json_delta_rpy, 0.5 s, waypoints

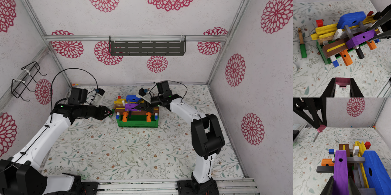R 378 2 214, 5 93 -36, 100 -4 3, 22. L 325 149 235, 42 -59 -69, -50 -79 36, 25. Camera -117 -51 881, 64 0 -77, -1 -100 -1

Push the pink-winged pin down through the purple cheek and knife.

{"right": {"position": {"x": 0.0, "y": 0.8, "z": 0.1}, "rotation": {"roll": 0.2, "pitch": -0.4, "yaw": 0.2}, "grip": 0.00}, "left": {"position": {"x": 34.1, "y": -60.5, "z": 75.0}, "rotation": {"roll": 0.1, "pitch": -26.2, "yaw": -16.1}, "grip": 0.00}}
